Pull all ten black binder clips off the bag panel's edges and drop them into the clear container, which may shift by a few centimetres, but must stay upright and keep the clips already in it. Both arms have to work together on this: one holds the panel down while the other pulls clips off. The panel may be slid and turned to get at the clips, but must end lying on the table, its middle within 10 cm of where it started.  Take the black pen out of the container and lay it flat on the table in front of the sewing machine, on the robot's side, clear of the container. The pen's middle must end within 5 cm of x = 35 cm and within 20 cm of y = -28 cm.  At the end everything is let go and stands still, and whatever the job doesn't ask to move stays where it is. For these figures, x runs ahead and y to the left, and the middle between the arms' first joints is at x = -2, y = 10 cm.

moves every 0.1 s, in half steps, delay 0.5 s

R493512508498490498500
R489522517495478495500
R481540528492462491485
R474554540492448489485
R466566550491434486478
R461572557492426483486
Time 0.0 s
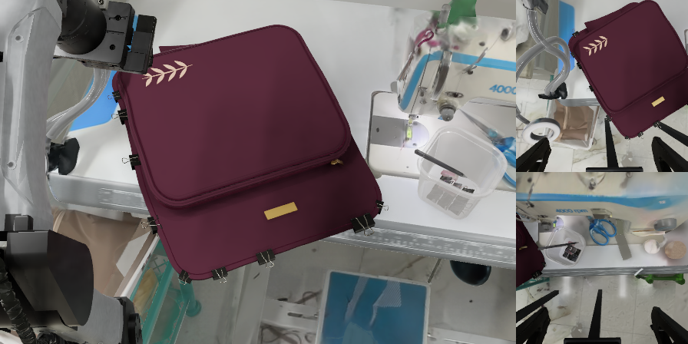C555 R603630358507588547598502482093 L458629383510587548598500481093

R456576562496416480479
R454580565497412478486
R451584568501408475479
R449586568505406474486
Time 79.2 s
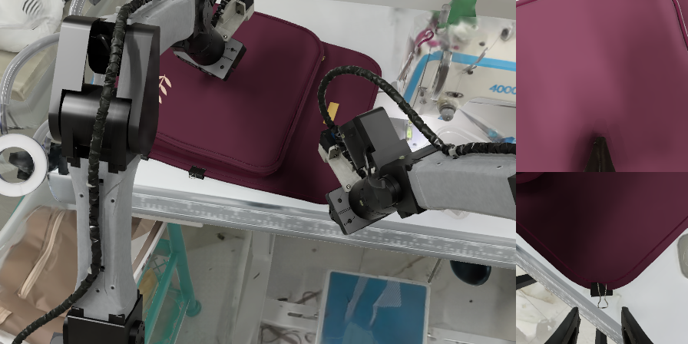C555 R533704378478590537587500549039 L488690437527587541582502442000

R502518502500500498495 L498518482490500502500
R502518500500500498490 L496518482490500502500
R502518502500502498490 L498520482490500502500
R504520501500502498490 L498518482490500502500
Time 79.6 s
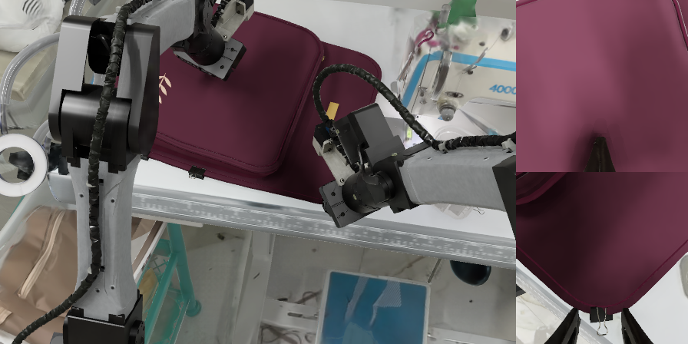C555 R531705381477589540587500550039 L488690437527587541582502442000

R504518501500502498490 L498520482490500502500
R504520501500502498490 L498520482488500502500
R504518501500502498490 L498520480488500501500
R504520497498502498490 L500518480488500501500
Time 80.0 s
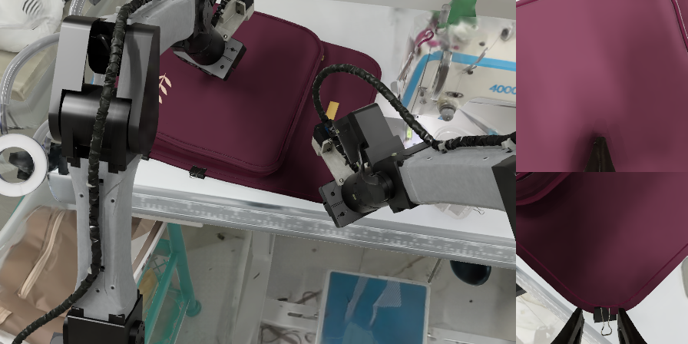C555 R531705381476589539586501550029 L488690438527587541582502442000

R503520495498502498491 L500518480488500501500
R503520495498502498495 L500520480488500501500
R503518495498502498495 L500518480488502501500
R503518495498502498495 L500520480488502501500
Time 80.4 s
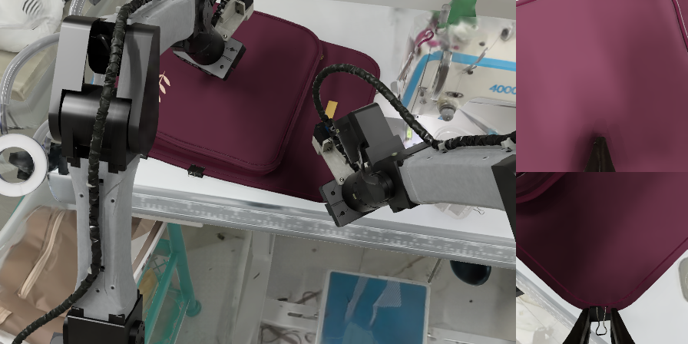C555 R531705382477588540587500550019 L488690438526587541582503443000

R503518495498502498505 L500518482490502500500
R506514489 L500518480490500500500
R509508484 L500518480488500501500
R515506472 L500518480488500501500
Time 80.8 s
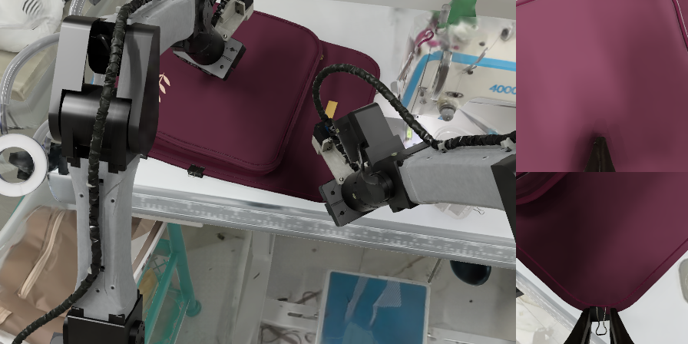C555 R531705382477588540587500550019 L488690438526587541582503443000

R521504463 L500518480490502500500
R527502451 L500518480490502500500
R532500440493500497500 L500518482490500500500
R532500440493500495500 L499518484490500502500
R530498447493500497500 L499518484490500502500
R542462458498498498500 L497516484490500502500
R558428467502498500500 L499516484490500502500
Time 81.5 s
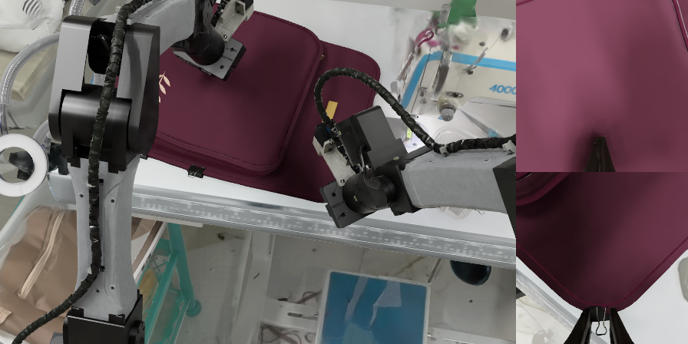C555 R532705381476587542587500550019 L488690437527587540582502442000

R580384481509494502500 L499518484490500502500
R589364485513488503500 L499516484490500502500
R600370489511484502500 L499516484490500502500
R601376495509478502500 L499518484490500502500
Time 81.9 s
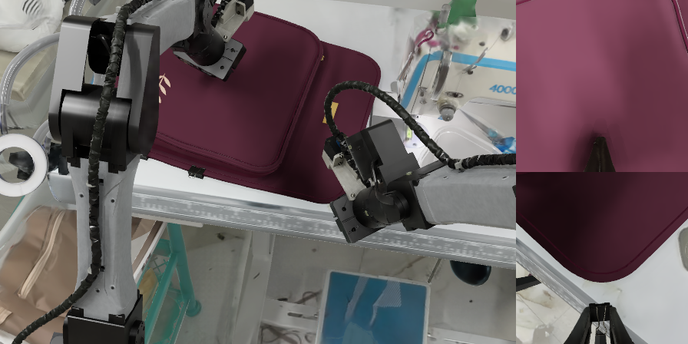C555 R536705374477589540587500550019 L488690437527587540582502442000

R601408503505474503500 L499516484490500502500
R599436506503472504500 L497516484492500502500
R581480507499470504500 L499516484492500502500
R564514513497468505500 L499518484490500502500
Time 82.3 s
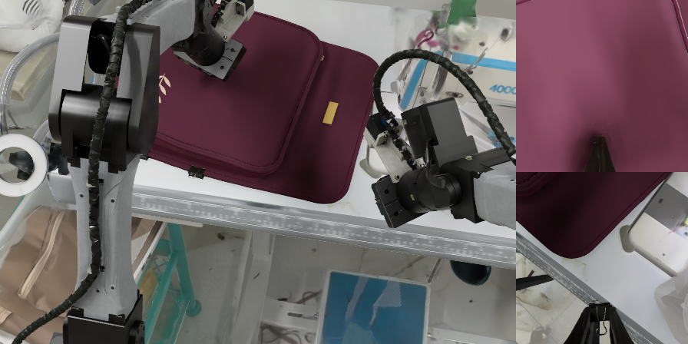C555 R552685375476584548588498547019 L488690437527587540582502442000

R536550515495470505500 L497518484490500502500
R518564517497472505500 L499516484490500502500
R499538513501478504500 L499516484490500502500
R492510510507484503500 L497516484490500502500
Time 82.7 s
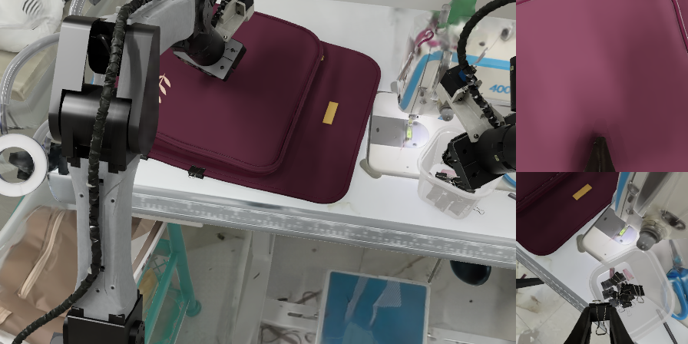C555 R573671381475582552587496549019 L488690437527587540582502442000

R489490504509490504500 L499516484492500502500
R490486502509492504500 L499516484492500502500
R489488498507494505500 L497516484490500502500
R491490498505494503500 L499518484490500502500
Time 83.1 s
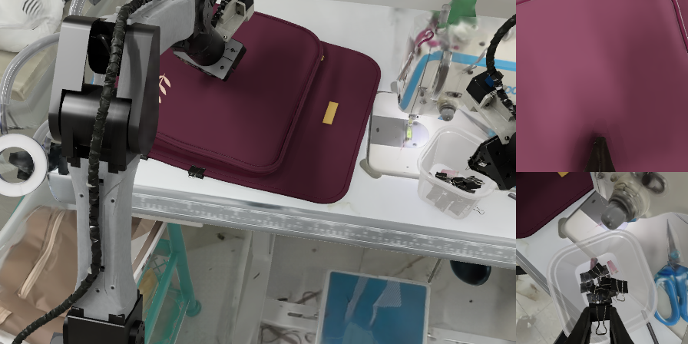C555 R580683383469585543582501557019 L488690437527587540582502442000

R493492495503496504500 L499516484492500502500
R495492495 L499516484490500502500
R497494495 L497516484490500502500
R499496494 L499516484492500502500
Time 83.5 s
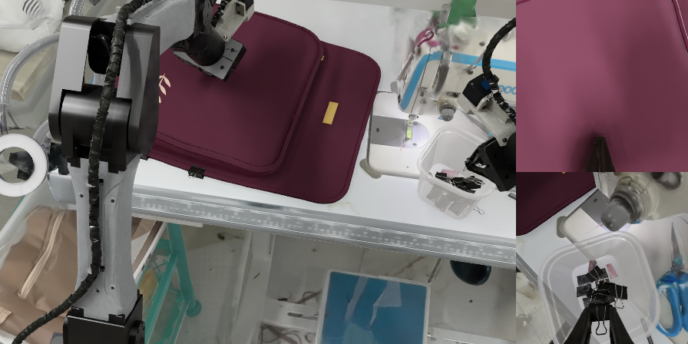C555 R579683384468584544580500560019 L488690437527587540582502442000

R499500494 L499516484492500502500
R499504494 L499516484490500502500
R501504496 L497516484490500502500
L497516484492500502500
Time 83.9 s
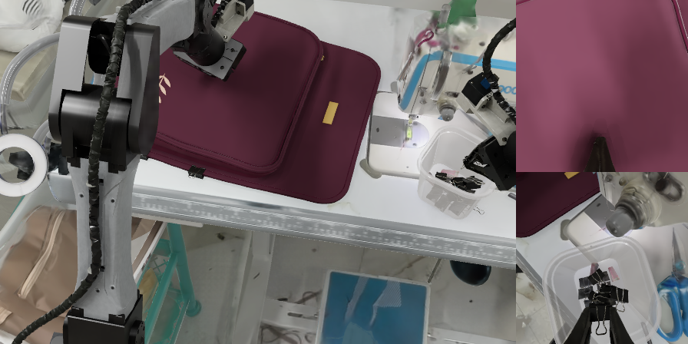C555 R578682384466583545579500561019 L488690437527587540582502442000

L499516484492500502500
L499516484490500502500
L499518484490500502500
L499516484492500502500
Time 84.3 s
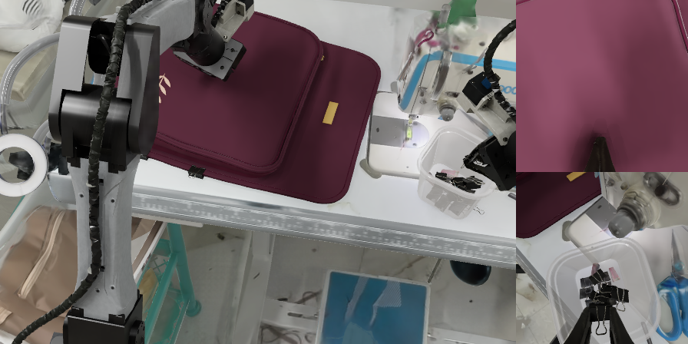C555 R578681384465582545579500561019 L488690437527587540582502442000

L497516484492500502500
L497516484490500502500
R497516507 L499496484490500502500
R496534511 L497476484492500502500
R495546515 L497454484492500502500
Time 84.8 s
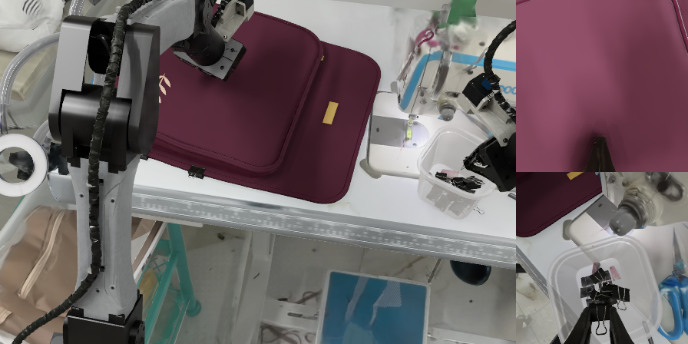C555 R578681384465583544579501561019 L488690437527587540582502442000

R495552517 L497434486492500502500
R495542517500502498516 L486416470498496500507
R495528515502502498516 L473398459506492499507
R497510513502502498511 L454392444518486498514
R502502508 L441382433526480497511
R504482501 L424386438538474496516
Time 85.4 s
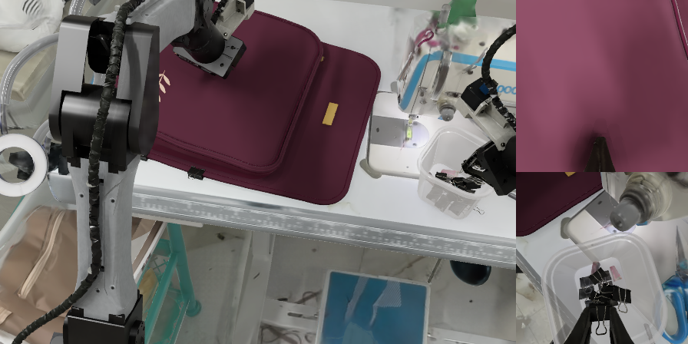C555 R578686384465583544579501561019 L488688435526590535581499442000

R509460496 L414394451546470496511
R505428497510504500500 L411424457549468498517
R498402500521508502500 L413446465551468498512
R472406504527512502495 L415470483553468497516
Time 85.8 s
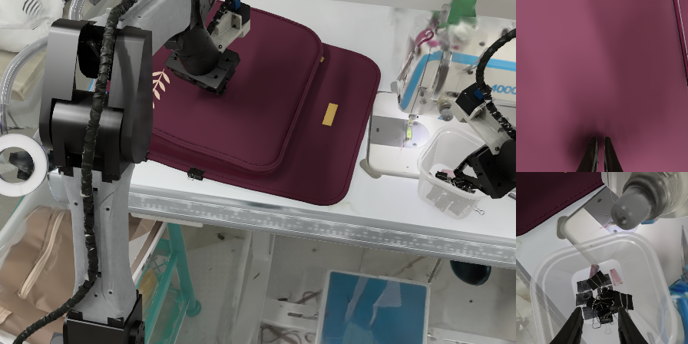C555 R577687385465582545579500561034 L483687417522595521583493444014

R449422509528516506495 L416484499553468499510
R417460522524520505490 L422500527555472499506
R401488535519526502490 L426512546555476501500
R395510563514532499490 L436512573557480500500
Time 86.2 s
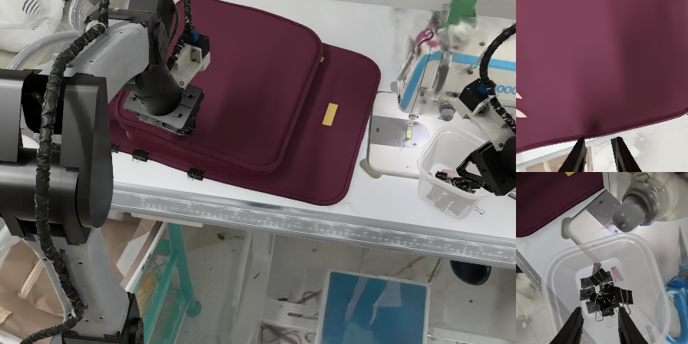C555 R578680384466581547579498561034 L469686395518596523590493457035

R397518583514540499490 L444504592557486500500
R402536607508546500491 L461474606558494502500
R403542623504550501493 L471452606556500505500
R411536641505550503495 L481432604555502507500
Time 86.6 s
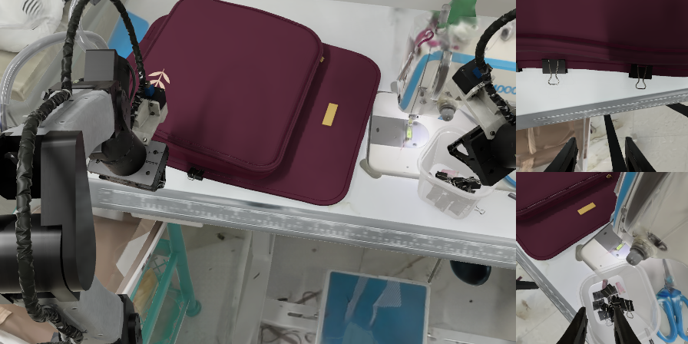C555 R565671383466574557581493558022 L457698380514596525596493472045

R416534644505548505495 L483430595551502508500
R428540636502544508500 L483432585546500507500
R436548624496538509500 L484434581544500507500
R450548601493532508500 L485438575540500506500
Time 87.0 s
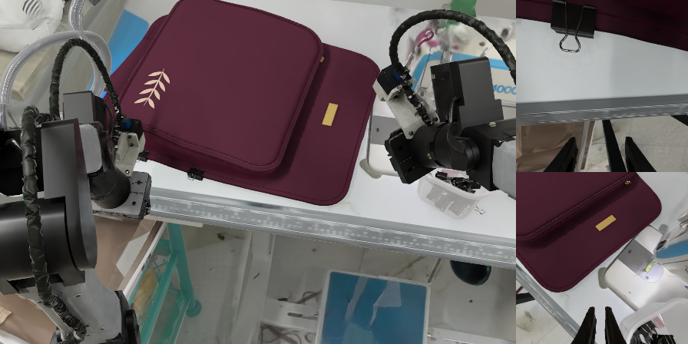C555 R544680392473577558586493550008 L452708380514595529597492479045

R460546582491526506500 L485446566534500505500
R479534545492520502500 L489460553526500505500
R490522522496514499500 L492472540519500504500
R499514506498510498500 L495482526513500501500
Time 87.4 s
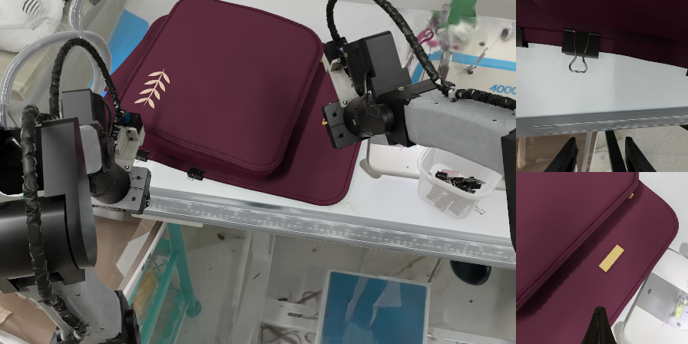C555 R530688413481578559593496535000 L452706383514592535597494478045

R497510507502508498500 L497490513506500501500
R496506511504508497500 L499496506
R496506511504506497500
R496506511504504497500
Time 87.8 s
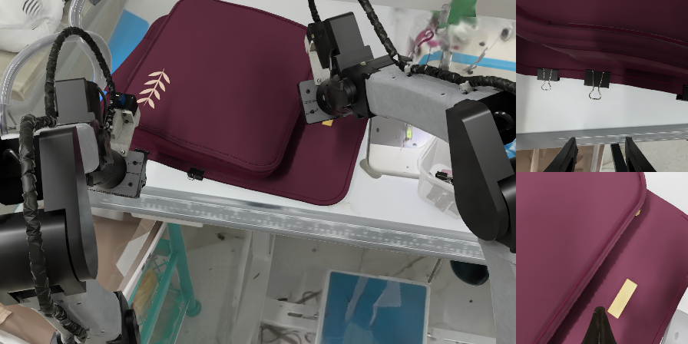C555 R526693422483580557596501528000 L450700390512588546597498477045

R500508508
R501504506
R499498506
R497494507
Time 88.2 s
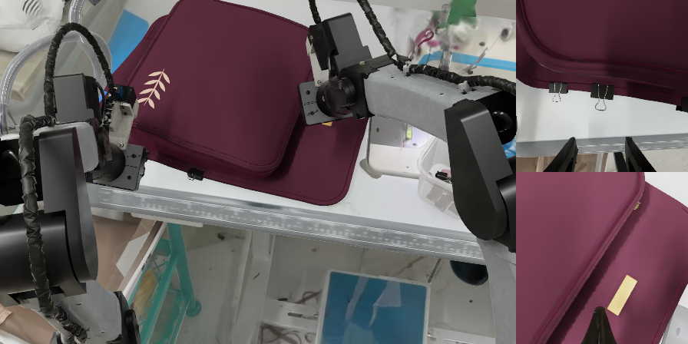C555 R526693422485581557597500526000 L450699392512586549597499477045

R497494505
R498498502
hold
hold
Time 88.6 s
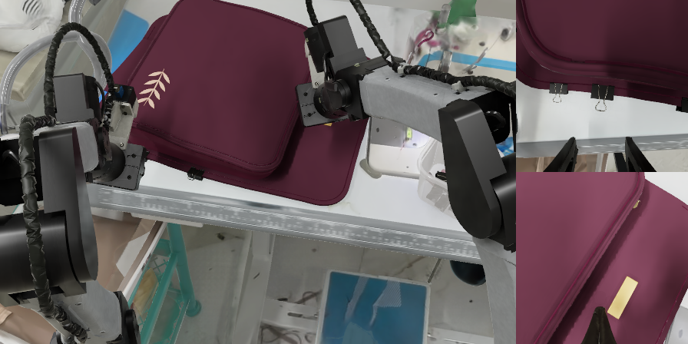C555 R526695422487581557597499524000 L450699392512586549597499477045

hold
hold
R500504498 L502508512
R498506498 L505514523
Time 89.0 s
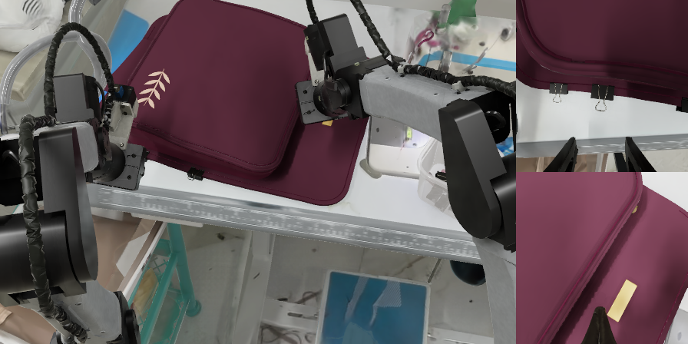C555 R525694423486580558597499524000 L450699392512586549597499477045

R495508497 L508522539
R493512497 L509528551
R493516497 L509526551
R493518497 L504520550
R493520497 L500520537
R493520497 L498522527
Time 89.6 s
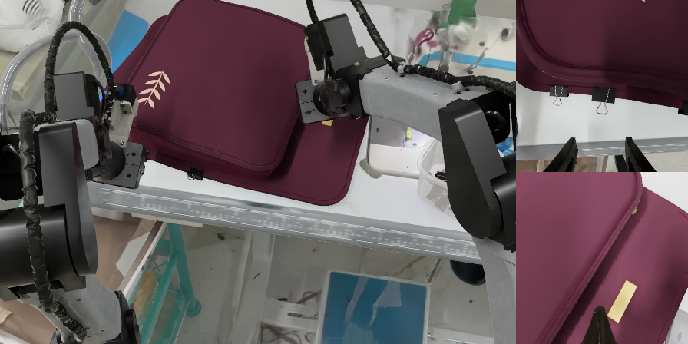C555 R525694423486580559597499524000 L450700394513587548597499477045

R493520497 L497522515
R493518497 L498520511
R495518497 L499518504500498502495
R497518496 L498514502498498502495
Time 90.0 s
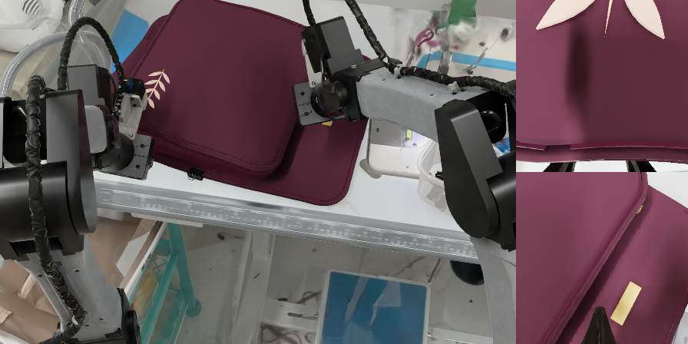C555 R524695423486580559597499525000 L452704401513587548597498476045

R498516498 L498514498498498502490
R500514498 L499516496496498503490
R496514499 L499510496496498503490
R492510500 L497504495496498501490
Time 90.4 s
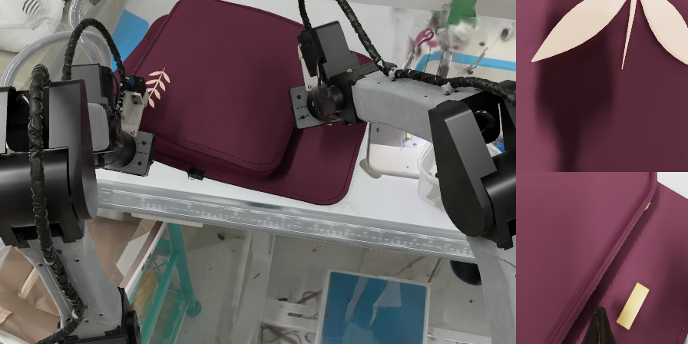C555 R523697423485580558597499525000 L452705403513586549597499477044

R491508504 L500504490496494501490
R491502508 L503504485496492501490
R501498514 L513504473496486501490
R507498515 L518504461496480501495
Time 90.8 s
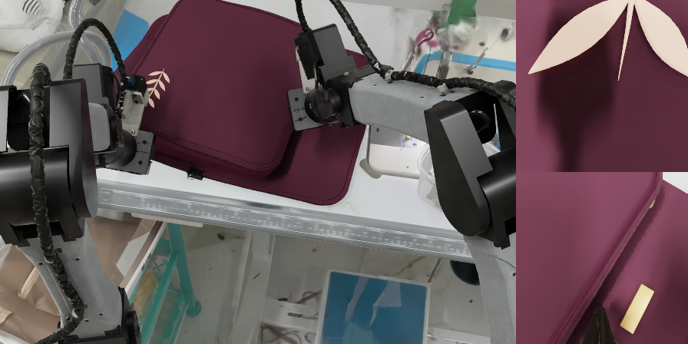C555 R522699423485580558597499525000 L452705403513586550597500476030

R512498520 L532504446496472501495
R515500523 L538504439496466499495
R514502528 L546504435498458498505
R513504532 L549504432498452498500
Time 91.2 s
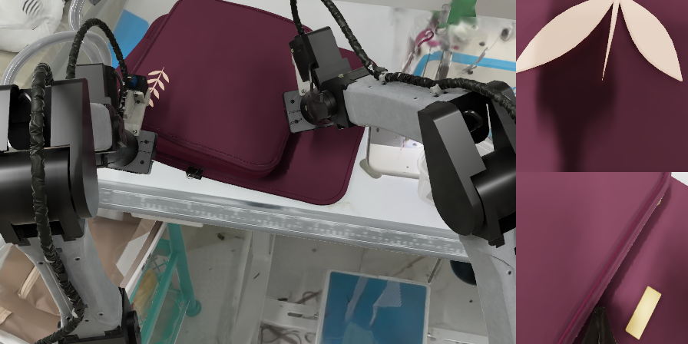C555 R521700424486580558597499525000 L453705403511586550598500479025

R509504535 L555504429498446498500
R507504533496494501500 L558504428498440498500
R501506533494494501500 L559504430498436498500
R494508532494492501500 L555504433498430498500
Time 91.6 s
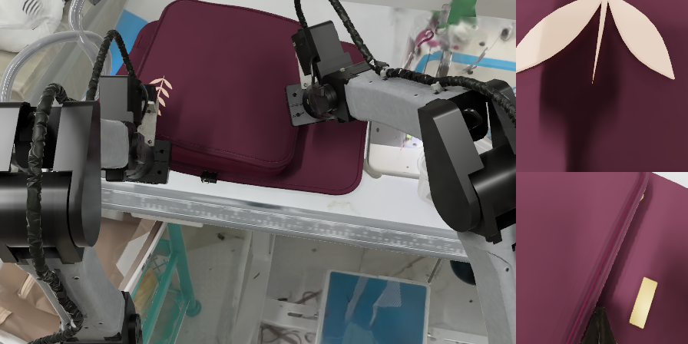C555 R523699428488579560597498522000 L460705396504586551600500491025

R487510527492492502500 L551502442498430500500
R488514521490492502500 L549502451496430501500
R487518515490492500500 L542502458498436500500
R486522509488492501500 L535502462498440502500
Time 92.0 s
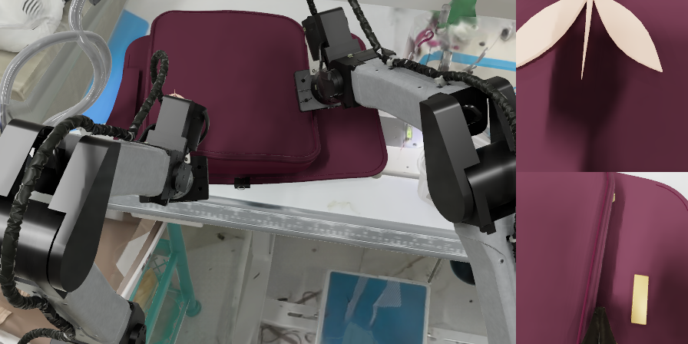C555 R527699436489578561598498520000 L473705387494586551599500511025

R486524503488492501500 L524502466498448502500
R487526499487494499500 L518502470497456505500
R490526492487494499500 L507502474497466505500
R492526489487494499500 L501502477497474505500
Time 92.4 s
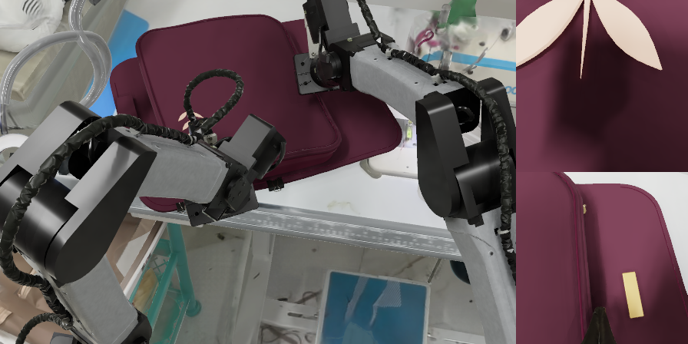C555 R526697443488577563598498521000 L487705380482586548593499536025

R505502493487494499500 L492502481497482505500
R516478499489494498500 L489502486497486505500
R524436489492490500500 L487502488497492505500
R528402476492488502500 L487502488495494505500
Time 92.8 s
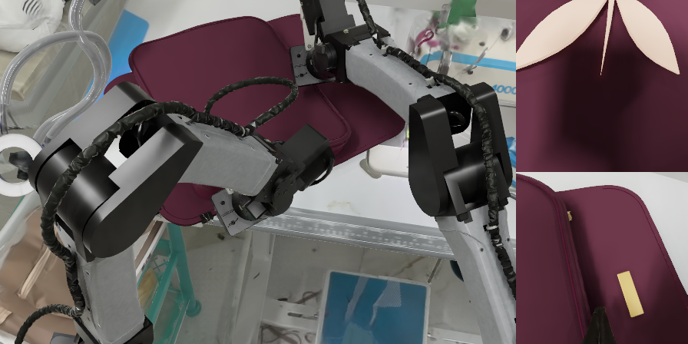C555 R524697447487577563598499521000 L494705378474586544584498554025

R513400454490484500500 L487502488495496505500
R490378443494480501500 L487502488495496505500
R455380430496476503500 L488502490495496505500
R430398421496474503500 L488502490495498505500
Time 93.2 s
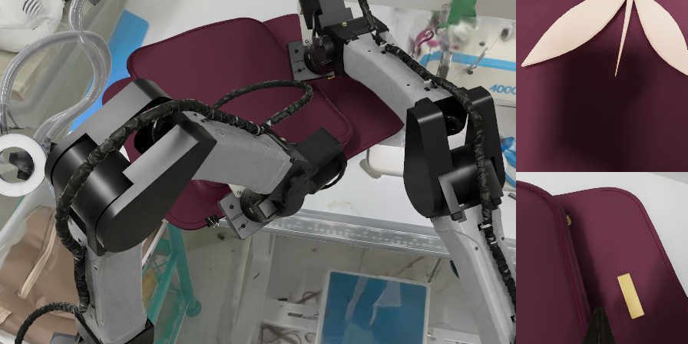C555 R523694448486578561597499524000 L495705377472586543581497559025

R410440411492472500500 L490502492497498505500
R404478402485472495500 L490502492497500505500
R412508404482476492500 L491502494497500505500
R424518410482478492500 L491502494497502505500
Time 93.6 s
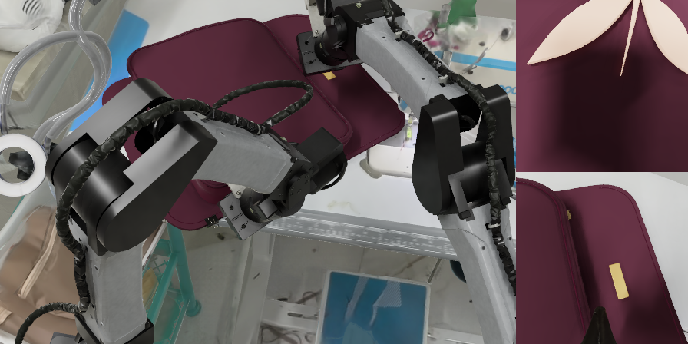C555 R525685442484581556596499529000 L494705377471586542580497560025

R441524425484484493500 L493502495
R454528436486486493500 L493502495
R477530458489492496500 L493502495
R495532475491496496500 L493502495
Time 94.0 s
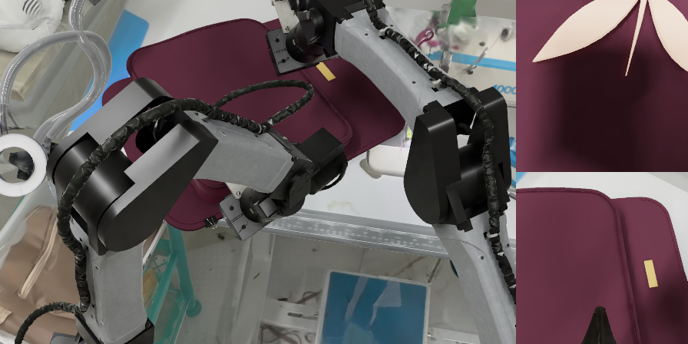C555 R508680431477583551591500542000 L494705377471586541579497561025

R506536482493500497500 L493502495
R506532489 L493502497
R506532491 L495502497
R508534488 L495502497
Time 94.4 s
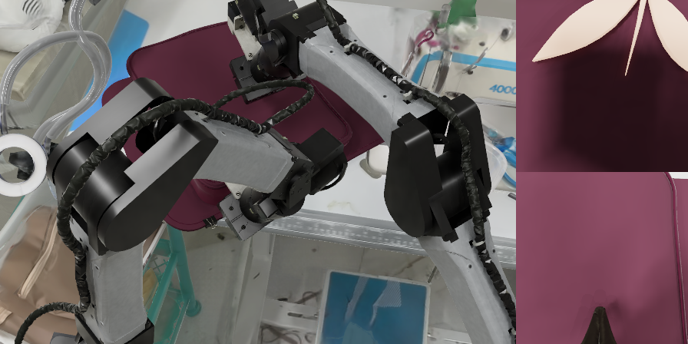C555 R497684421475586544587499550000 L494705376470586541579498561025

R510536488 L495502497
R512538487493502497500 L495502497
R514536487493502497500 L495502497
R515534485491502496500
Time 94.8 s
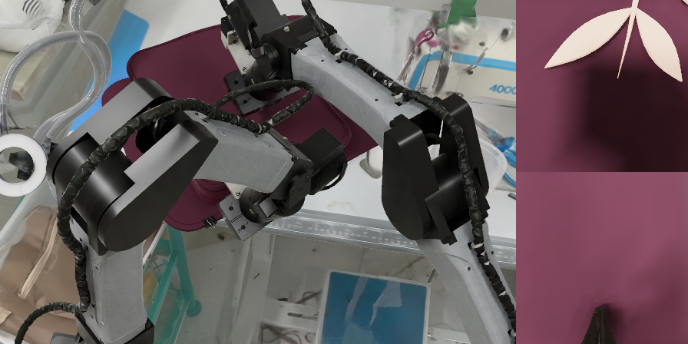C555 R497689420475587543586499550000 L494705376470586541579498561025

R516534480489502494500 L513496505505500495500
R516534480489500494500 L522494508507500492500
R516534480489500494500 L528494498507498492500
R516534480489500494500 L531492491507498492500
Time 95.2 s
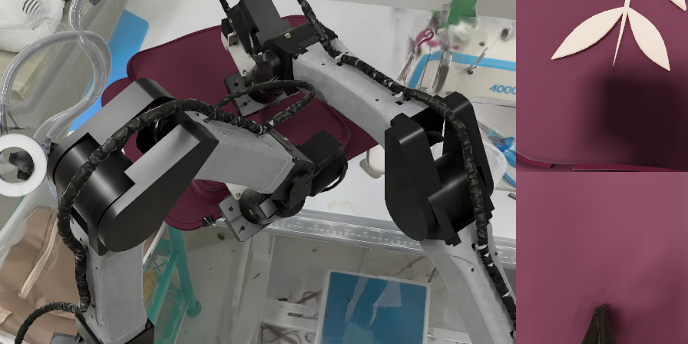C555 R496689421474585546586500550000 L492706374468586539580503560025

R514534479488500492500 L537490482507496492500
R513532477486500493500 L539488480509494492500
R514530479486500493500 L539488482508494490500
R512528481489500494500 L538486486508492490500
